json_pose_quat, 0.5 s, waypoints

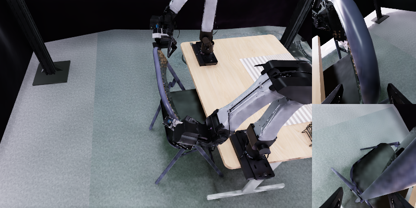R -256 -176 28, -27 69 -67, 59 67 45, 69. L -259 247 75, -33 -84 -43, -79 49 -35, 69. Camera -414 -631 761, 9 63 -77, 99 -14 0
{"right": {"position": [-0.256, -0.176, 0.028], "rotation": [0.242, -0.244, -0.882, -0.323], "gripper": 0.069}, "left": {"position": [-0.259, 0.247, 0.075], "rotation": [0.371, 0.327, -0.780, 0.383], "gripper": 0.069}}

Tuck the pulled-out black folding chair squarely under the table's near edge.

{"right": {"position": [-0.249, -0.182, 0.118], "rotation": [0.375, -0.254, -0.850, -0.268], "gripper": 0.070}, "left": {"position": [-0.248, 0.295, 0.112], "rotation": [0.382, 0.342, -0.785, 0.348], "gripper": 0.070}}
